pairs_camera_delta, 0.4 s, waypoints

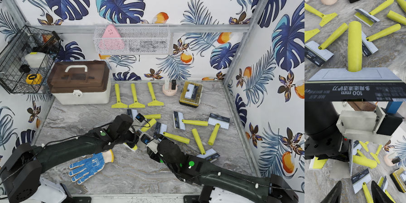R 1 167 778, -48 -33 82, 60 -80 3, 50. L -66 156 851, 49 7 87, 71 55 -44, 23. Camera 883, 0 -63 -78

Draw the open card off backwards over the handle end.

R: position x=-10 y=-12 z=-14 rotation rx=+0.9 ry=-5.2 rz=+1.6 grip=-1 | L: position x=+3 y=-13 z=-8 rotation rx=+2.3 ry=+1.4 rz=-1.8 grip=-23
